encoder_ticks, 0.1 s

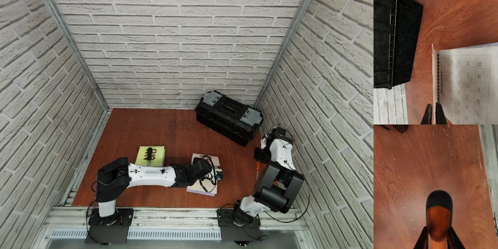R joints -31 86 63 -57 -3 -13, 255 -447 107, 16 -5 -99, -31 -95 0, 24. L joints -73 110 72 -4 -30 51, 230 -151 119, 66 -46 -59, -62 10 -78, 4. Camera -130 -50 876, 63 0 -77, 0 -100 1
1700,3024,2766,1395,2019,1905,24,1222,3299,2864,2001,1705,2624,4

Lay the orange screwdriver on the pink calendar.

1774,2988,2733,1391,2030,1970,0,1223,3300,2860,2005,1710,2627,21
